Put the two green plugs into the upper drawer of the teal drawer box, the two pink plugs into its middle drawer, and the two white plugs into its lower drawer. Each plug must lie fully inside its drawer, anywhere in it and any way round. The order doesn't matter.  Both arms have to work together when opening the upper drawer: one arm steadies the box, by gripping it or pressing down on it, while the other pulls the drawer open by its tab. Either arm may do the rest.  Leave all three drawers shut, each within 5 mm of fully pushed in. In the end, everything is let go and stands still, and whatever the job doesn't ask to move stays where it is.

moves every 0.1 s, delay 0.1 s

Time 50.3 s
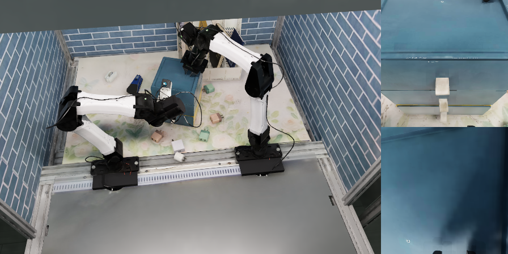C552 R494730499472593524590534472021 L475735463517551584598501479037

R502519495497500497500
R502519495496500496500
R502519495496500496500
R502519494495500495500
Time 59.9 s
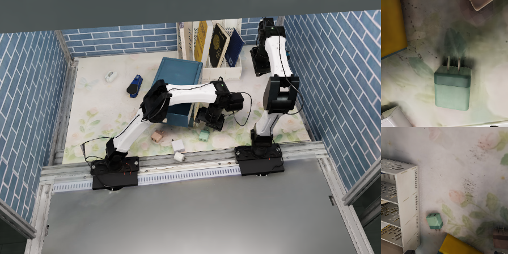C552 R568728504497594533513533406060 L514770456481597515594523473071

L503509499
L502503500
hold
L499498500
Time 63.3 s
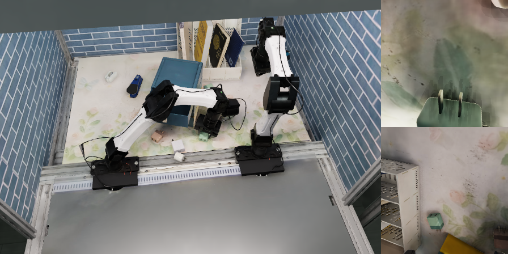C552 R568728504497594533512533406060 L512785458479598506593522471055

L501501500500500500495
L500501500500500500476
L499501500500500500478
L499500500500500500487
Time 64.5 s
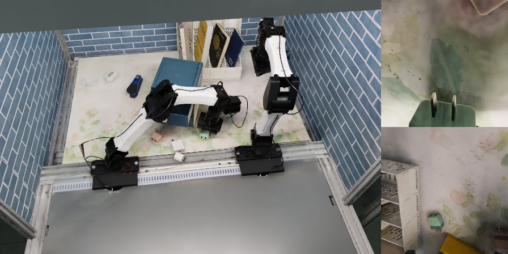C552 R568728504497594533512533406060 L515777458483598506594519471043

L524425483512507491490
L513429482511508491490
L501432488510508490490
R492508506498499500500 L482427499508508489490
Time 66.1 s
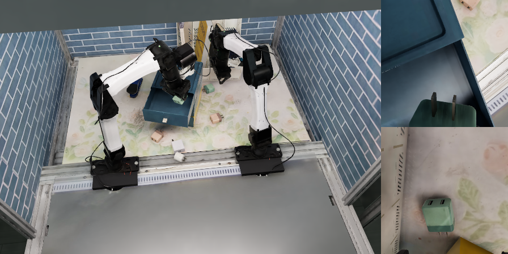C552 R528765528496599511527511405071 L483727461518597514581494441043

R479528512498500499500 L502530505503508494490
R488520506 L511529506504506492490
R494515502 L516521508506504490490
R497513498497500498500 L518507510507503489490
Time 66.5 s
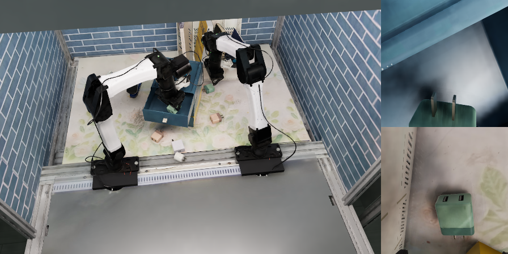C552 R523769532495599511527512405071 L480742460514599510578495437043

R498512498497500498500 L517499509507502489490
R498512497497499498500 L515491508506501490490
R499511496497499498500 L512492506504501492490
R500508497 L510492504504501493490
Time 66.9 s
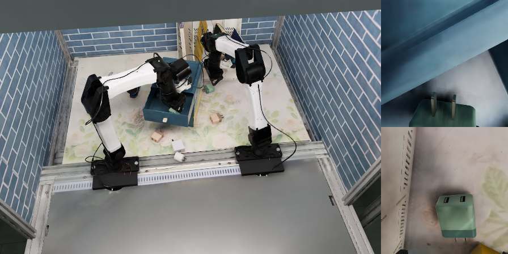C552 R523771532496599510528511404071 L482744462519597513577494436043

R501504498 L509492503503501494490
R501503498 L508492503503501494490
R501502498 L508493503503501495490
R501501498 L506493502502501495490
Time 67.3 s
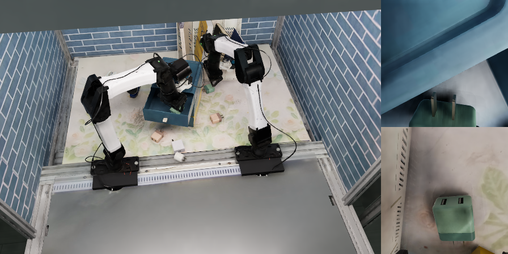C552 R523771532497599510528510404071 L484744462521597514576493436043

R501501498 L504493501502500497490
R501501498 L502494500
R501501498 L500495500
R501501498 L500496500
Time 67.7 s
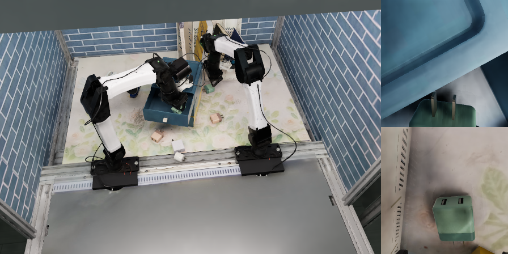C552 R523771532497599510528510404071 L485743463523596515576492435043

R501501498 L500497500
R501501498 L500498500
hold
hold
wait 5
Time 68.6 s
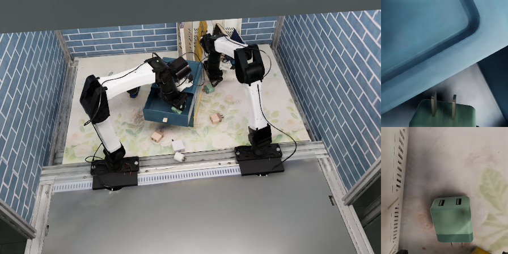C552 R523772531497600509528509404071 L485742463524596515576491435043

hold
hold
hold
hold
hold
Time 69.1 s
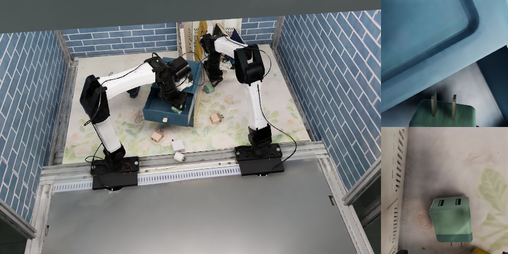C552 R523772531497600509528509404071 L484742463524596515576491436043

R498506500500494501500 L500499500500500500516
R496511500500489501500 L500499500500500500516
R494523502500487501500 L498486499500500500513
R491531506502488502500 L496475498
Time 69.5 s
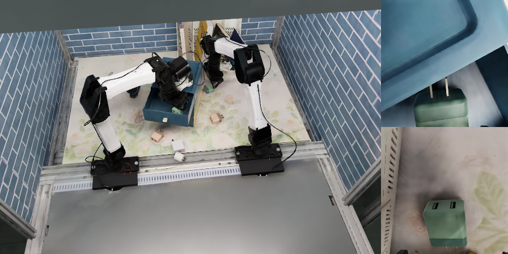C552 R523774530498600507534507406071 L485741463524596515576491436057

R491532507502491502500 L489461498499498500500
R491528508502493503500 L481456497498496502500
R491517510503496504500 L465466497496490504500
R491511510504497504500 L453478498494485506500
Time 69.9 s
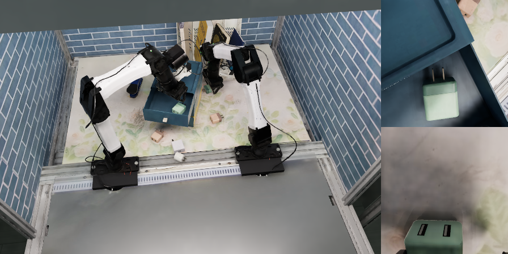C552 R523784530499600506540506409071 L483724464528594519578489438057

R492506507503498504500 L434497499492476508500
R493505506502499503500 L423505500492470508500
R493503505501499503492 L414512499494464507500
R494503504501499503492 L410519498495460507500
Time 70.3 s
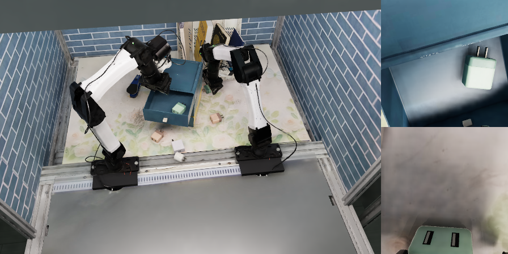C552 R523785531498600508541508409066 L457722465518596522595490469057

R494503504501499503491 L410520498497458507500
R494502504501499503495 L411517499499457507500
R495502503501499502493 L412514498500456508500
R496502502500499502495 L412513496500456510500
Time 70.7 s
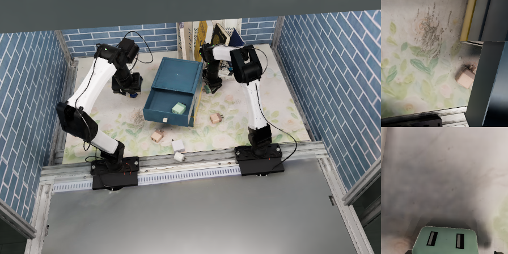C552 R522785532496600508541509409057 L432724465504596528599493512057

R497501501500499501493 L412513490498455511500
R498500501 L412514486497455512500
R499499501500500500476 L416511479496456511500
R499499501500500500478 L421508475497458511500
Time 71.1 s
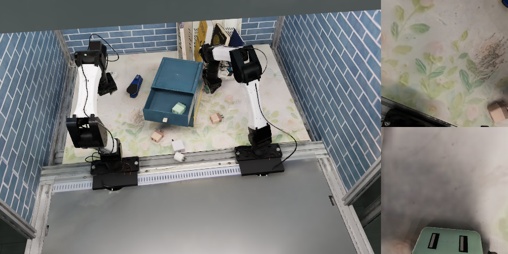C552 R521786532495600508542509410042 L403726461481595524579501561057

R499499501501500500487 L433504476499464511500
R499498501501500500488 L442503477500470510500
R499498501501500500488 L457502482500478509500
L465503486500483507500
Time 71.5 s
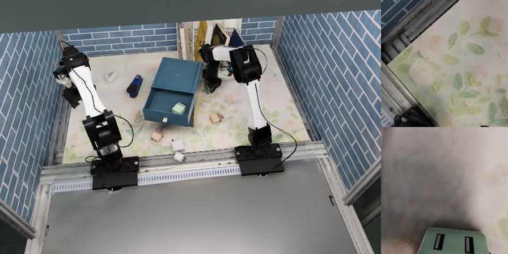C552 R521786531495600508542509410042 L383725453465592514548505588057

R501499502 L479504493499491505500
R501498502 L488505498498496503500
R501499502 L493506500498499502500
R501499501 L494506500498500502500
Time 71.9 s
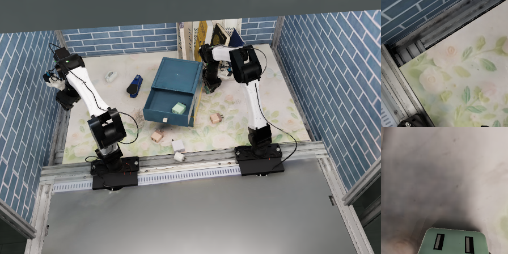C552 R521786532495600508542509410042 L381725452462592513543505590057

R501499501 L494507500
R501499501 L495507500497500501500
R501499501 L496505500
L496503500
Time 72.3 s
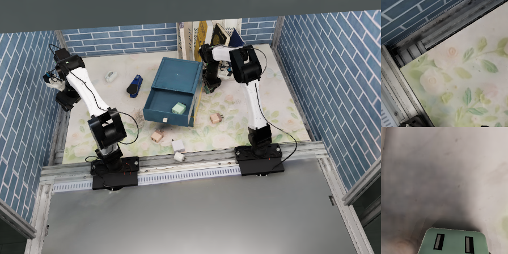C552 R521786532495600508542510410042 L380726452461591512543506590057

L498502500
L499502500
hold
hold
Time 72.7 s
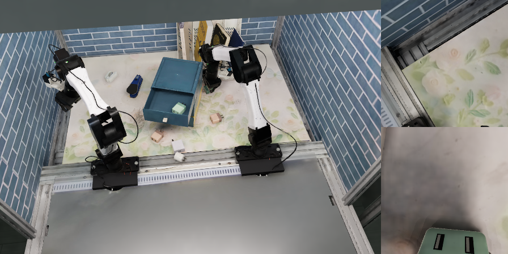C552 R521786532495600508542510410042 L379727452461591511543507590057

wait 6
R501486500
R502474500
R510460496499498502490
R517452491499495503490
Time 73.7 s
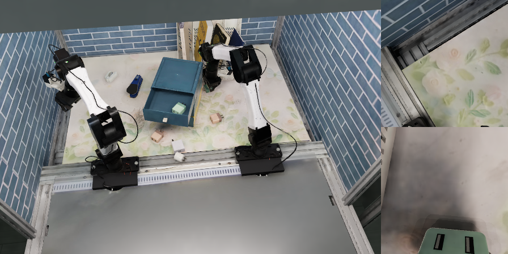C552 R521783533495600509542510410042 L379727452461591511543508590057

R533449479499489507490
R544450471499484511490
R546459457500478512490
R539468449501474513490
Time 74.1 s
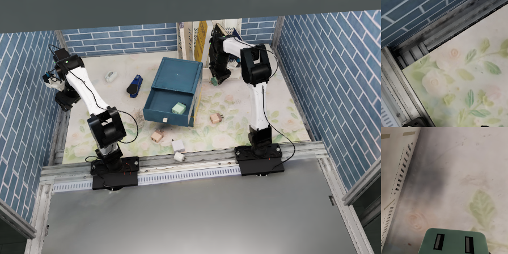C552 R535767528488599511549515414042 L379727452461591511543508590057

R517472447502471511490
R499470450504470510490
R479461453504470507490
R468455451504472503490
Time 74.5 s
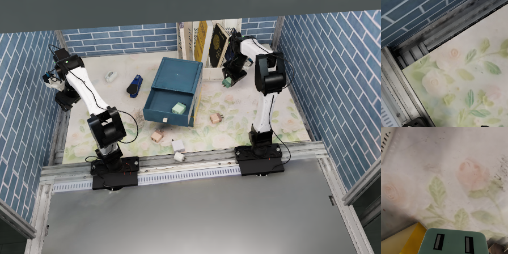C552 R541757514480597512566523429042 L379727452461591511543508590057

R458448447504473501490
R456442446504474499490
R460439446506475500490
R465441445507476499490
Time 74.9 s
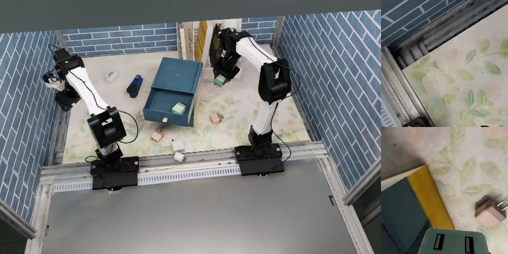C552 R525739500475596512584528454042 L379727452461591511543508590057

R465449443506475498490
R462454444505474497490
R453467447504475495490
R446479451504476493490
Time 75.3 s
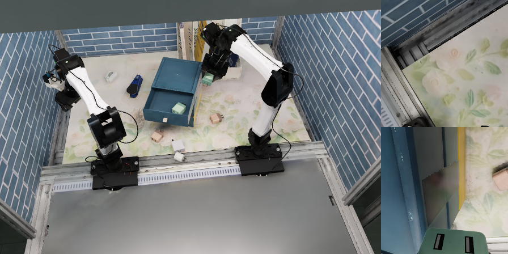C552 R507720480471595514594531489042 L379727452461591511543508590057

R438494458504478491490
R434501465506479491490
R435506474509480494490
R436509481511481495490
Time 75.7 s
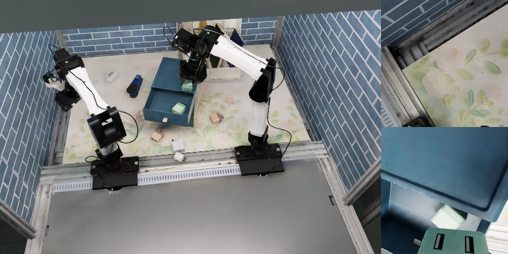C552 R484719468474596513596524516042 L379727452461591511543508590057

R447519489510484494490
R454527495508486494490
R469541500505490491490
R475547503503492491490
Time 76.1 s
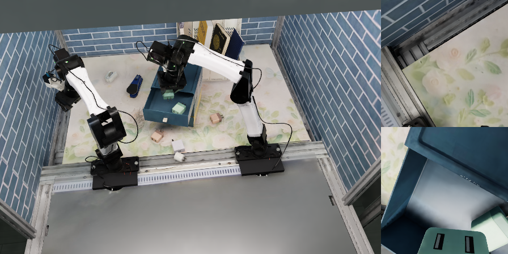C552 R472727465479597515594516529042 L379727452461591511543508590057

R482545503502495494490
R487544502500496495490
R490534501500497498490
R489524501
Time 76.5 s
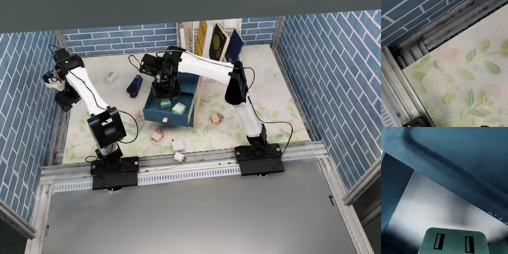C552 R469740466486598515594508532042 L379727452461591511543508590057

R491516501
R493509500
R494505499
R496504499
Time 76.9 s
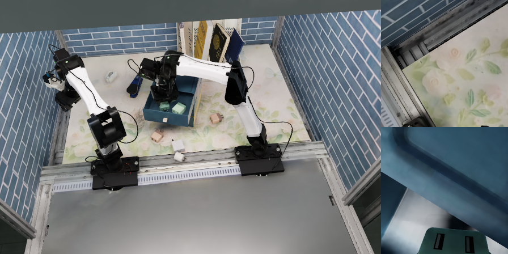C552 R467742467485598515594509532042 L379727452461591511543508590057

R497504499
R498505499
R498505499
R499504498
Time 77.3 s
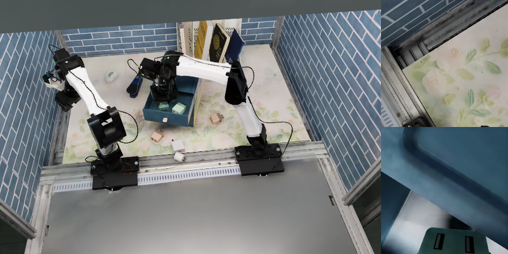C552 R467743467485598515594509533042 L379727452461591511543508590057

R499501499
hold
R500501498
R500501498
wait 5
R501500500500501500517
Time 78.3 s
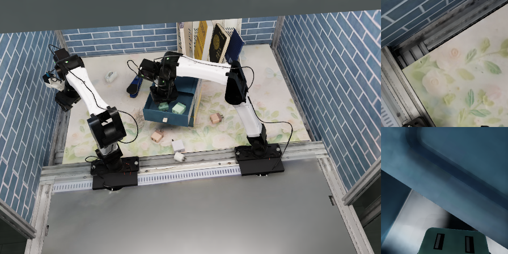C552 R467743467485598515594510534043 L379727452461591511543508590057

R501499500500501500517
R501487499500500501513
R501475497
R502456495502499505500
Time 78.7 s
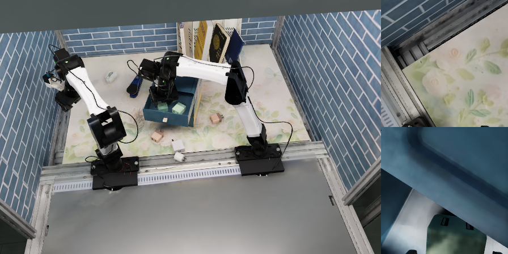C552 R466739466482597516593512534057 L379727452461591511543508590057

R505446492503498507500
R510454487505495505500
R512462483507493503500
R510478474513487500488
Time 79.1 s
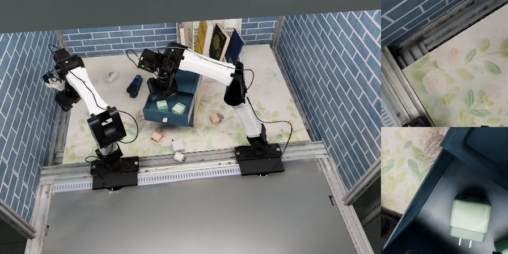C552 R465729462477596518591515538057 L379727452461591511543508590057

R507485467517481499488
R507492457524474499482
R504495453529469500489
R502496458529470502484
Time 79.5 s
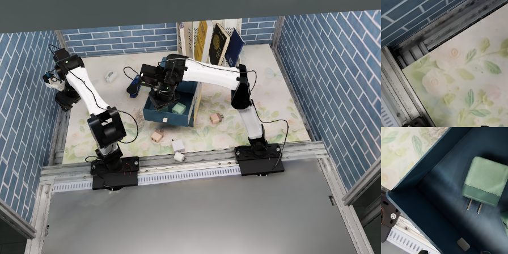C552 R469731445477593527577500563035 L379727452461591511543508590057

R499493466527473505489
R497498485521482508490
R497503499516489508495
R497504514510495509500
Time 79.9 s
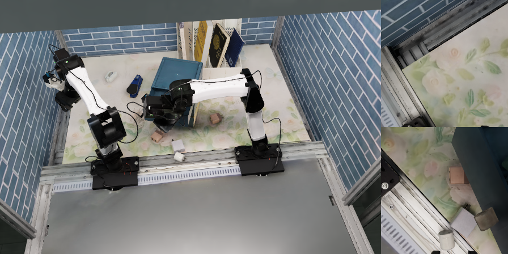C552 R471737434470587539557484580021 L379727452461591511543508590057

R496502522507498509500
R497494528504500509500
R497486532503501509500
R499482538502501509500
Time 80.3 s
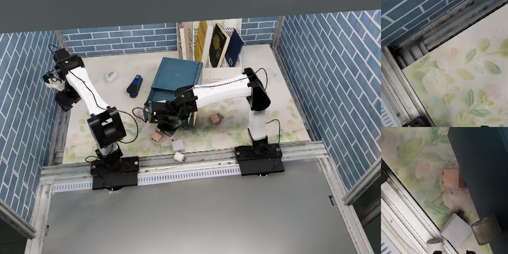C552 R471741441467585542556481581021 L379727452461591511543508590057

R503483540502500507500
R505486543501500506500
R506487545501499505500
R506488546500499505500
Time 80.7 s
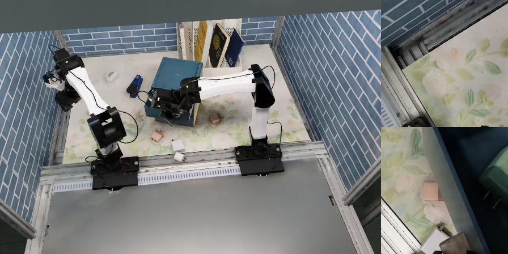C552 R474740452467584543557482580021 L379727452461591511543508590057

R506488544500498505500
R505488539500497505500
R504488535501497504500
R503488529501497504500
